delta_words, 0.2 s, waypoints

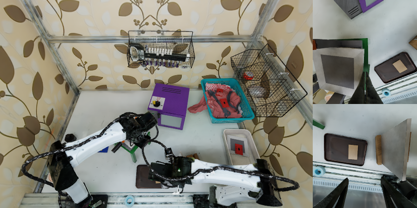R 60 776 206, -3 97 25, 98 -1 18, 67. L -90 745 373, 1 96 28, 79 17 -59, 0. Camera 907, -1 78 63, 100 1 0

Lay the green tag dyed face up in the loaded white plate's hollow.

R right 0 tipaway 0 open 1 L left 11 up 41 near 6 tipright 1 open 8
